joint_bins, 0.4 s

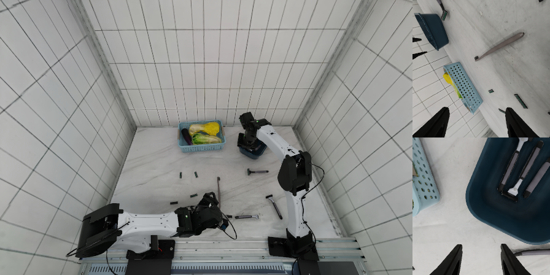R joints 25 126 117 -64 4 32, 475 -148 125, 30 5 -95, -21 -97 -11, 45. L joints -76 72 32 -12 -42 69, 178 52 112, 76 -29 -59, -40 50 -77, 61. Camera -118 61 892, 65 0 -76, 0 -100 -1

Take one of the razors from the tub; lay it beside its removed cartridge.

108 146 153 126 121 146 127 128 128 128 128 128 128 170
